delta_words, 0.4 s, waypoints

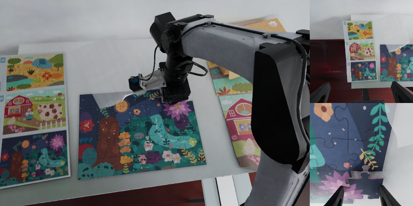R 91 556 295, 2 100 -1, -15 1 99, 56. L -284 266 160, -5 88 47, 99 -2 13, 95. Camera 582, 8 90 43, 100 -8 0

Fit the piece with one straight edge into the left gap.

R left 2 down 8 away 1 cw 1 close 3 L right 0
